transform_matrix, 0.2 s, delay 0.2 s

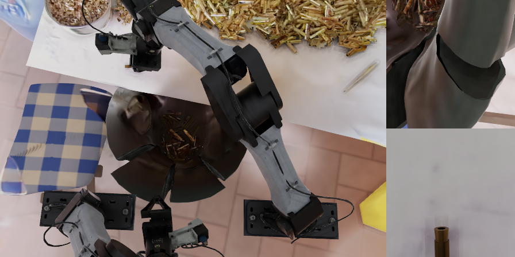R 362 143 13, -4 38 -92, 100 6 -2, 35. L 0 76 -71, 70 10 -71, -70 -7 -71, 91. Camera -1 -9 854, 23 1 -97, 4 -100 0
right matrix: -0.044 0.998 -0.044 0.362 0.923 0.057 0.381 0.143 0.383 -0.024 -0.923 0.013; gripper: 0.035
left matrix: 0.125 -0.705 0.698 0.000 -0.992 -0.074 0.103 0.076 -0.021 -0.706 -0.708 -0.071; gripper: 0.091

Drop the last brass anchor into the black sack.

right matrix: -0.051 0.998 -0.033 0.360 0.925 0.060 0.376 0.150 0.377 -0.012 -0.926 0.010; gripper: 0.036
left matrix: 0.126 -0.705 0.697 0.000 -0.992 -0.076 0.102 0.075 -0.019 -0.705 -0.709 -0.070; gripper: 0.092
